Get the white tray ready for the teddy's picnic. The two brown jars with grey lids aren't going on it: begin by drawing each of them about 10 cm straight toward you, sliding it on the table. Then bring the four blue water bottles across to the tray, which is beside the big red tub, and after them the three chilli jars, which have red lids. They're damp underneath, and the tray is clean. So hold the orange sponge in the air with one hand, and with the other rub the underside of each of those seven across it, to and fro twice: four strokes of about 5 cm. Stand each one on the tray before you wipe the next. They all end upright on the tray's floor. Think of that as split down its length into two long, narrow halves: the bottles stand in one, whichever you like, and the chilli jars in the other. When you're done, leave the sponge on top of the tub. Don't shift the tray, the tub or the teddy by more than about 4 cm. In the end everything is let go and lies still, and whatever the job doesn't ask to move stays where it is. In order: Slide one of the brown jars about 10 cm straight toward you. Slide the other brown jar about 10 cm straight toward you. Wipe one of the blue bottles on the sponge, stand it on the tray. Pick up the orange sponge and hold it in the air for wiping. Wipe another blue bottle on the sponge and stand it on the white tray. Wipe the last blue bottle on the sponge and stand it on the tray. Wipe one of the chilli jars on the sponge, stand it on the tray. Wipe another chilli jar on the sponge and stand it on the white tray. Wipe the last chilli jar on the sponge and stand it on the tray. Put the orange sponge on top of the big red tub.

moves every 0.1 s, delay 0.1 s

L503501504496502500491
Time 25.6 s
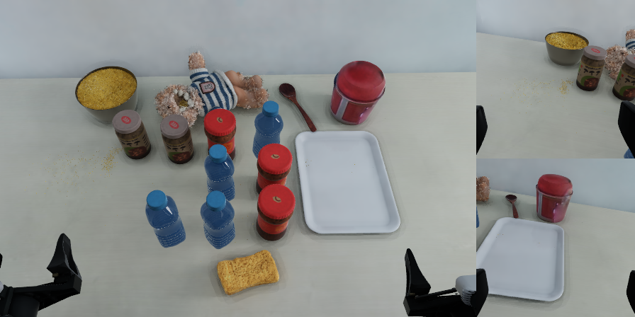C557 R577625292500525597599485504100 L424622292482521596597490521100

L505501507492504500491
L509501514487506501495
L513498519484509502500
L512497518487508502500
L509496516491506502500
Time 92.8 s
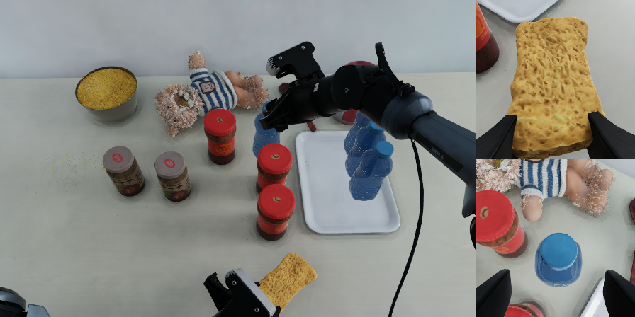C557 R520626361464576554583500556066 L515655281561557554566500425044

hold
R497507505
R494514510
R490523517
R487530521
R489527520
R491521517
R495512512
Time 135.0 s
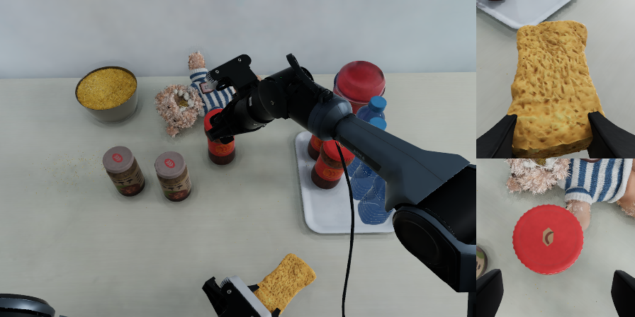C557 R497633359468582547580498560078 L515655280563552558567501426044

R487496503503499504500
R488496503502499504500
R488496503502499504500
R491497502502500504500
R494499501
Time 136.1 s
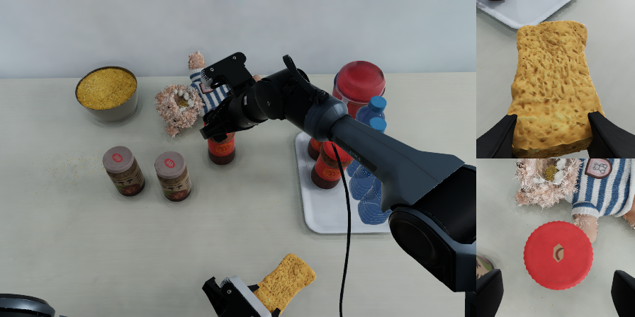C557 R493632360464579549580499561078 L515655280563552558567501426044

hold
hold
hold
R497507505500500500516
R494515509500500500516
R489522515500500500508
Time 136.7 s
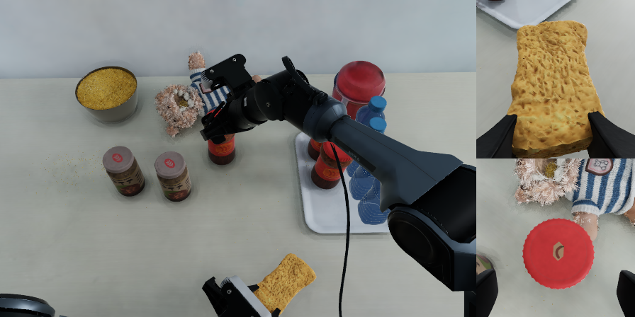C557 R493634360464580548580499561089 L515655280563552558567501426044

R486524519
R487519517
R490513513
R493504508
R495497505
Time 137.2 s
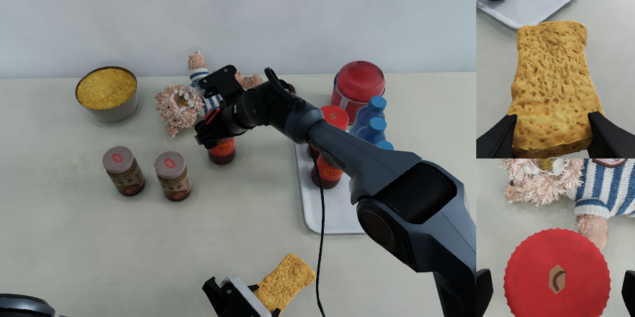C557 R490645365465581547580499561093 L515655280563552558567501426044

R496494503
R497494503
R498495503
R499496502
R499498501
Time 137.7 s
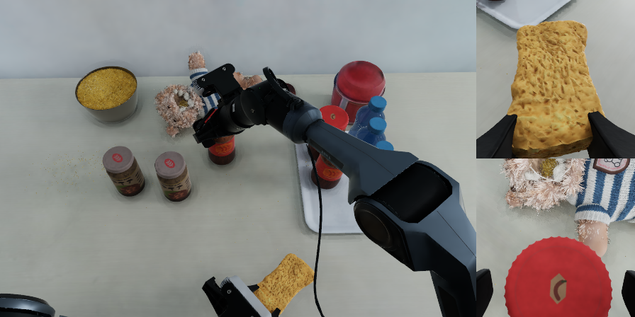C557 R489644366464580548579499561093 L515655280563552558567501426044

hold
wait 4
R501500500500500500460
R500500500500500500460
R500500500500499500460
R500500500500499500460
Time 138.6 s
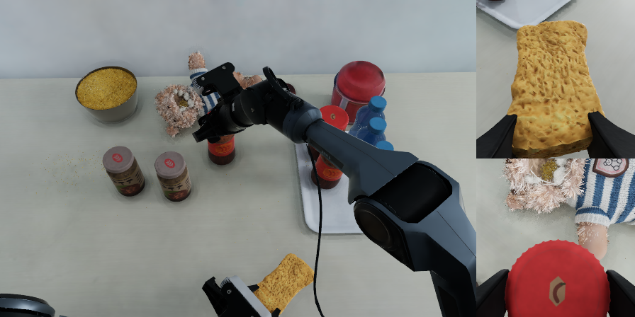C557 R489643366464580548580499561066 L515655280563552558567501426044

R500500500500500499460
R500501500500500500460
R501489497
R502478494
R509467477
R515455460
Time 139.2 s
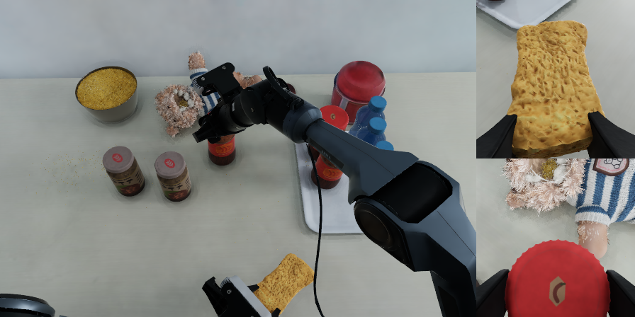C557 R489643365465581547579500561066 L515655280563552558567501426044

R520447443502499501490
R522442434505499503490
R524445430506498504490
R525450429506498504490
R526456429506497504490
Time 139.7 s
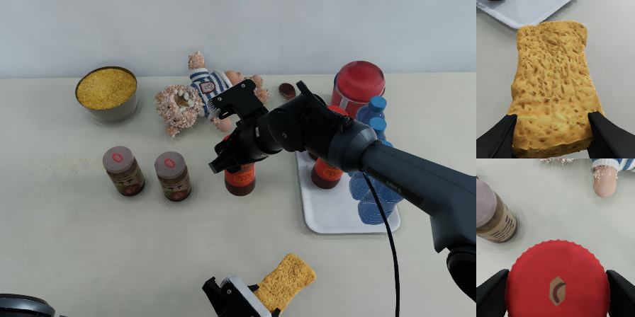C557 R500630338466584543578500563066 L515655280563552558567501426044

R527461427505496504490
R527468427505492504490
R527474426505490504490
R524487437504489503490
R520497447503490502490
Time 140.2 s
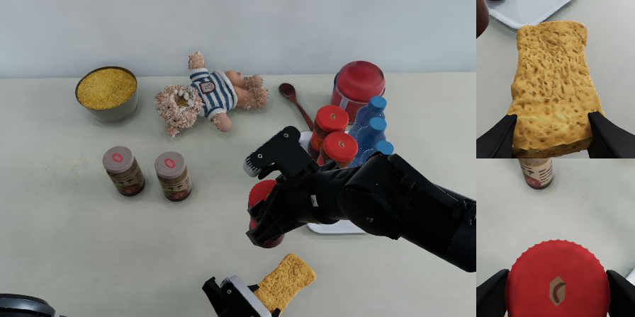C557 R512620306460582541572500570066 L515655280563552558567501426044

R512505469503493502490
R504508485503496503490
R508502487504498503490
R516498478503499503490
R525497470 L501498502
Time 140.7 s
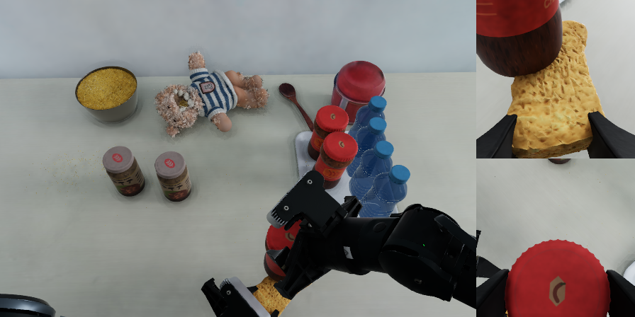C557 R518623293456581539566500575066 L514656280563553557567501426044

R530499466 L501498502
R523500476 L501498502
R515501486 L501498502
R498499506 L501498502
R486497520 L501498501
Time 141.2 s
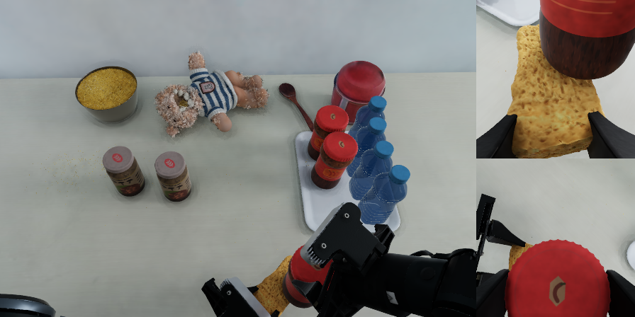C557 R526623284455580539566500575066 L514656280563552557567501426044

R476496532
R470494538 L502499499
R477494530504499502490 L504498497
R485493520505499503490 L505496497501503499490
R501493501504500503490 L505496497501503499490
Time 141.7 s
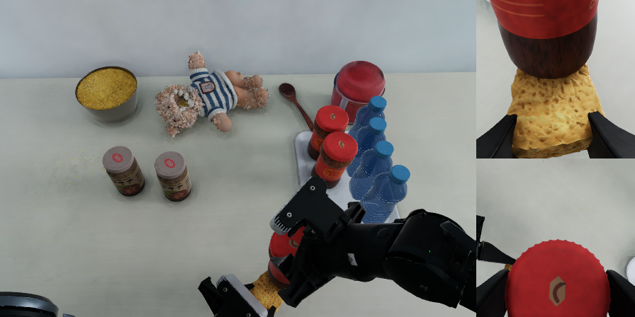C557 R518624293457582537566500575066 L513657281561553559569500428044

R514494486503500502490 L504497498
R522495475503500502490 L503497499
R528497468 L500499501
R522499476 L496500504
R515501486 L496501504
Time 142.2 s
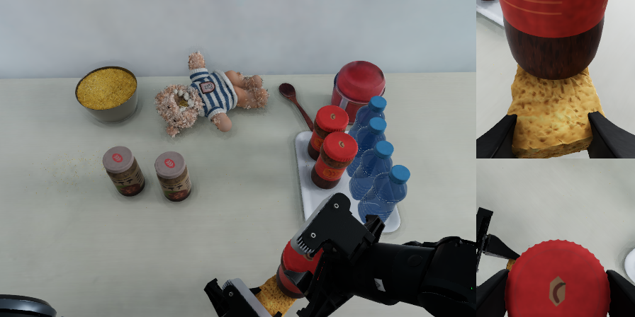C557 R524622286454579540565499576066 L515655279564552556565501424044

R499500506 L496501504
R486499520 L497502502
R476497532 L497502502
R470496538 L498502499
R478495529503499502490 L503500496
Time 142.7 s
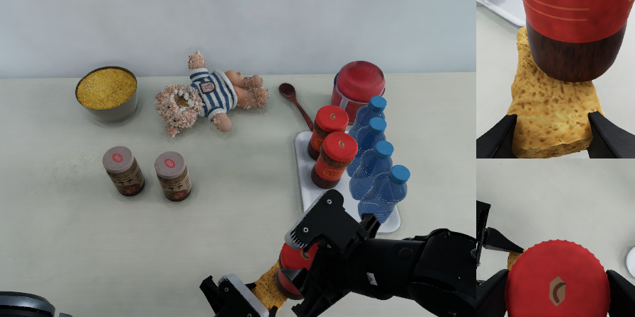C557 R521624289457582538566500575066 L513656281561552559569501428044

R487494519504499503490 L505498495
R494494511504500503490 L505498496501503499490
R496493508503500502490 L505498497
R496493508503500502490 L504498498
R496493508503500502490 L503499499
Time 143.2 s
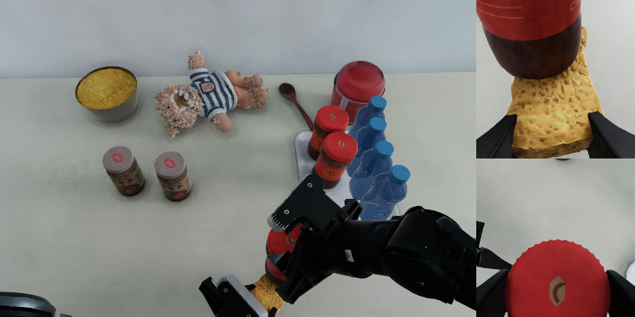C557 R518624293457582537566500576066 L514656280562552558568500427044

R497495506503500502490
R497496503
R498497502 L498501501
L498502501
L498502501
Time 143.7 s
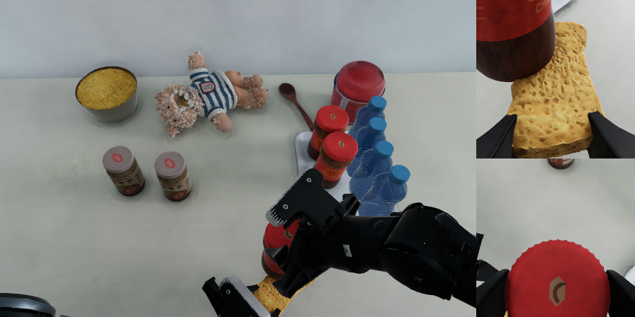C557 R517623295455580539566500575066 L515655280564551558567500426044

L498502501
L498503501
L498502501
L498502500
R505492504500504500490 L498503500
R508484508500507500490 L498502500
R521481521500519500490 L498502500
R531480531499528500490 L497503500
R542490540499537500490 L498503500
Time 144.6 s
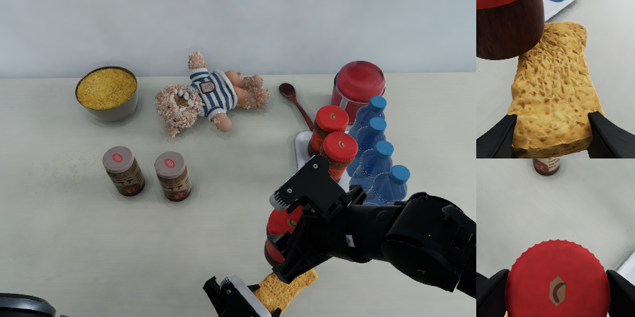C557 R519619300460580545574500567066 L515655280564550558567500426044

R547500543500541500490 L498503500
R550521545499543500490 L498502500
R553537545499544499490 L498502500
R552548543499542499490 L498503500
R550551540500539500490 L498502500
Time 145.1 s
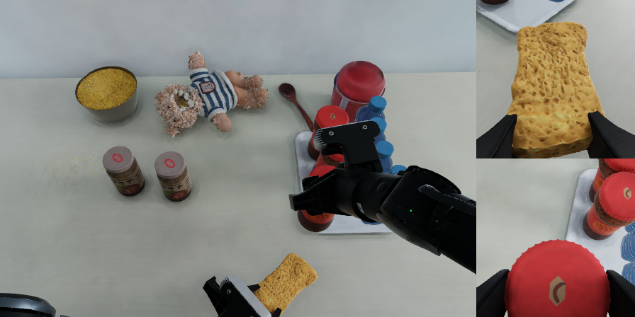C557 R537624319491580559599499516066 L515655280564550558567500426044

R539545531500528500490 L498502500
R529538523501518500490 L498502500
R518527513501509499490 L499502500
R512520507500504499490 L499501499
R509511502
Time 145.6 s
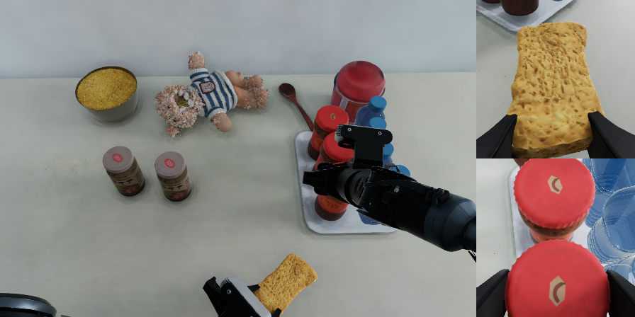C557 R549640331509580559599500484066 L515655280564551558567500426044

R508506499
R508503497
R508502496499502498490
R508502496499502498490
R508502496499502498490
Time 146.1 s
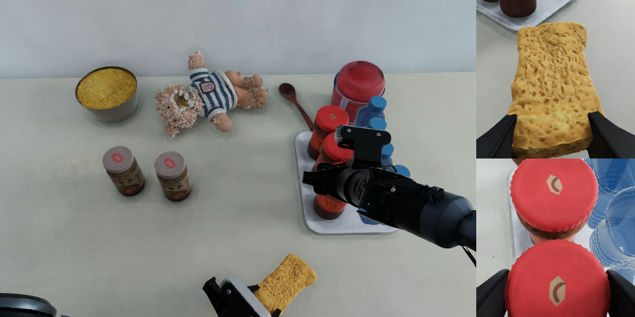C557 R549642332508580560599501484066 L515655280564551558567500426044

R507502497500502498490
R506500498
R505500498
R503500498
R502500499
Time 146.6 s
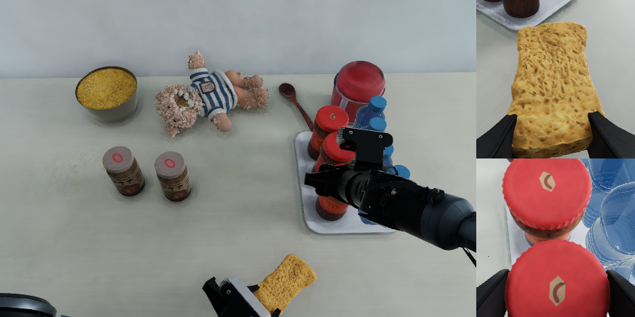C557 R550642331510580560599501484066 L515655280564551558567500426044

hold
hold
hold
hold
hold
hold
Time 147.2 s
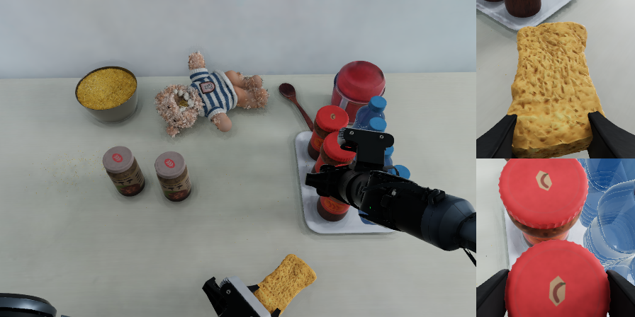C557 R551642331510580560599500483066 L515655280564551558567500426044

hold
R500500499499500500523 L499499501501502500490
R500500499499500499523 L499498501501504500490
R499492496499499499519 L497495503502507499490
R497487493498498498500 L498492504503510498490
R492483486495490496500 L497490505503512497490
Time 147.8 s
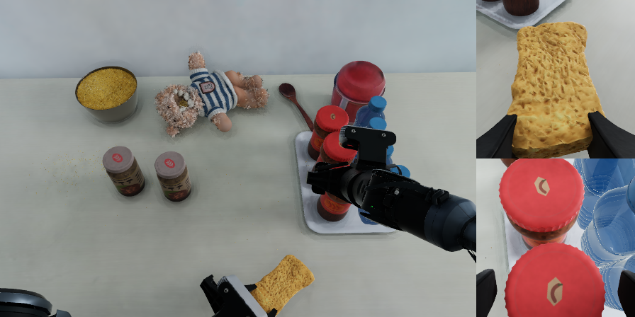C557 R551640331511579560599499483088 L513655281566551555563502423044

R488482481493483493500 L497487505503513495490
R484487477490475491500 L497485505503514494490
R482491475488471490500 L497484505503514493490
R480495473486467490500 L497483504503514492490
R479496472486465491500 L496483503503513492490
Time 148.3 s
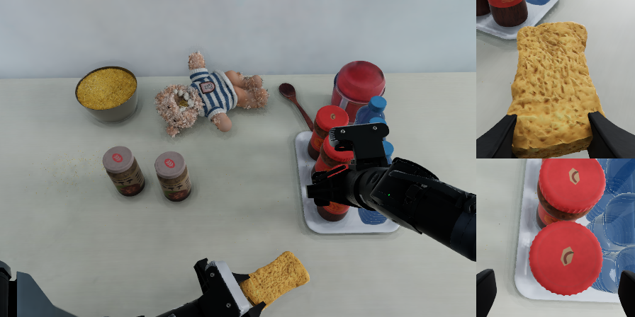C557 R547633323505584554599488510088 L510653283576548544549503413044

R478497471486463493500 L496482503502512492490
R478497471486462494500 L496482503502512492490
R477497471487460496500 L496482503502512492490
R478497471488459498500 L495483502502512492490
R478498472490458501500 L496484501501511492490
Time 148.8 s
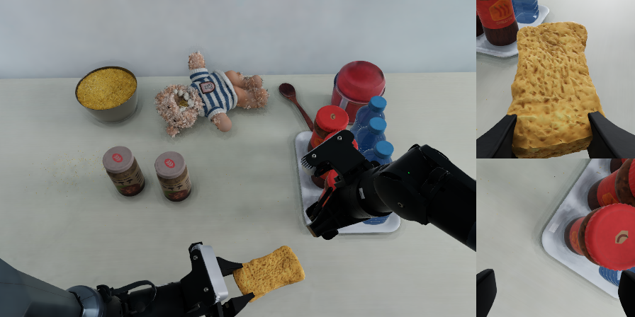C557 R540630312490593536578485561088 L507648286585541533535501407044

R477498472491458503500 L497486500501510493490
R477497473493457506500 L498488500501507494490
R476497473494457508500 L500488501501505495490
R477498473495457511500 L502490502501503496490
R477498473496457513500 L503491502501502496490
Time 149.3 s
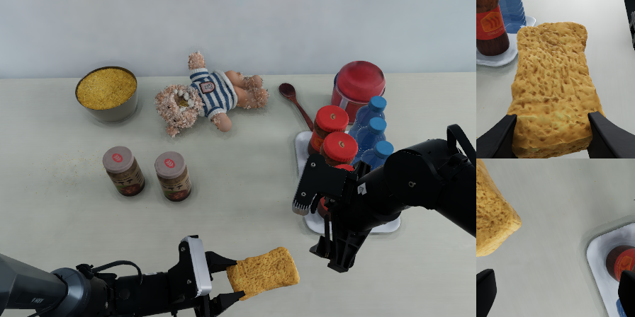C557 R533629301471595514530495595088 L504646285590537524526500403044

R478500476497460514500 L504491503501501496490
R479504477497464513500 L504491504501501496490
R481509483497474511500 L504492503501501497490
R484513487497482508500 L503494502
R489512492496491505500 L501496501
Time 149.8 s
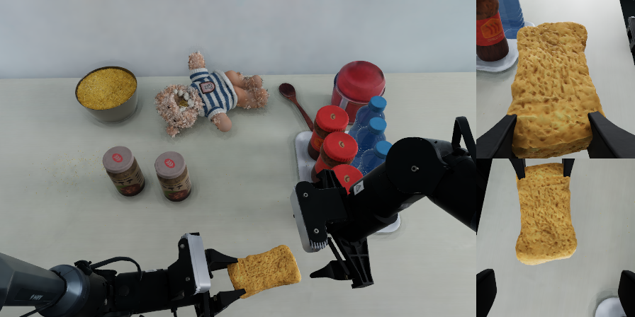C557 R525628293454588494481497598088 L505644286591535523524500403044

R493509495496496502500 L501497501
R495507496497499501500
R496506497497500501500
R496506497497500501500
R496506497497500501500
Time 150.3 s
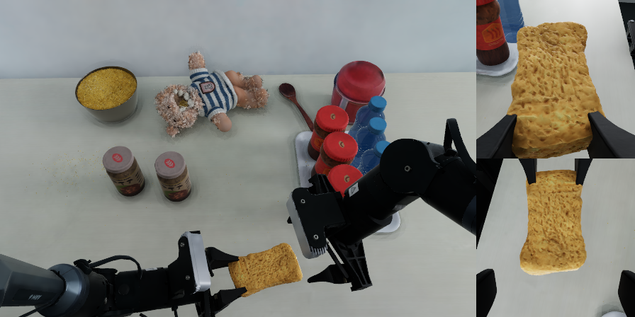C557 R524629291452587491476497597088 L505643286591534523524500403044

R497505498
R498504499
R499502500
hold
hold
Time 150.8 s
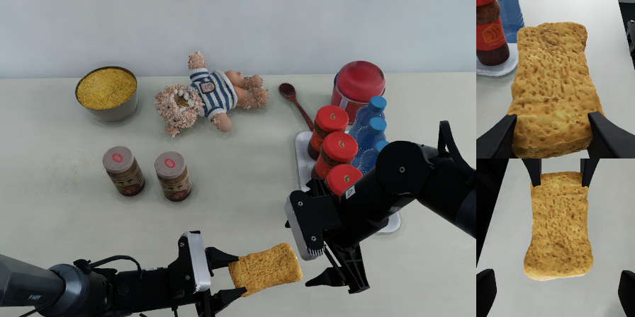C557 R523630290451587488476500597088 L505643286591534523524500403044

hold
R496508500
R491516499
R486524498
R484529498
R486524499
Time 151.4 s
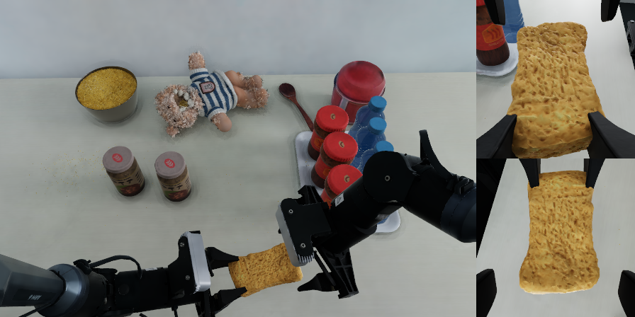C557 R520636289452587487476501597088 L505643286591534523524500403044

R489518500
R494509501
R497504500
hold
hold
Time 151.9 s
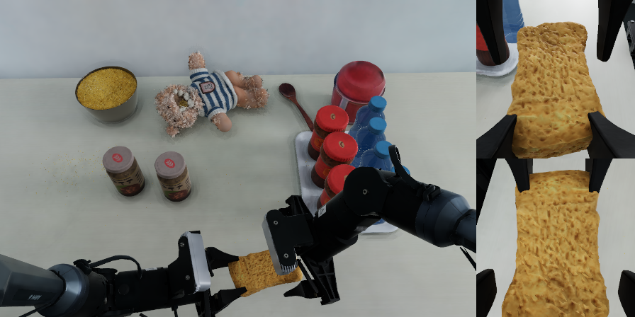C557 R517642289451587489476500597088 L505643286591534523524500403044

hold
hold
R500500500500500500460
R501500500500501500460
R500500500500500500460
R500499500500500500460
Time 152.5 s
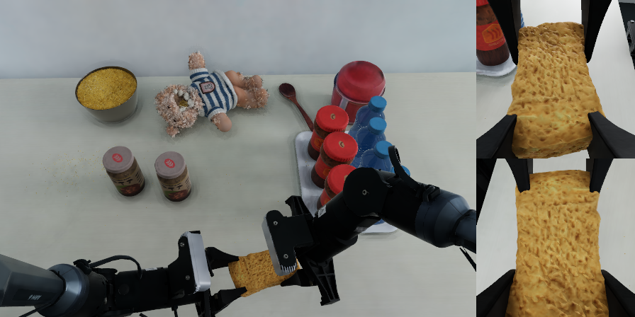C557 R517642289451587489476500597049 L505643286591534523524500403044

R500499500500500500460
R500499500500500500460
R500499500500500500460
hold
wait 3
L500501500500500500540
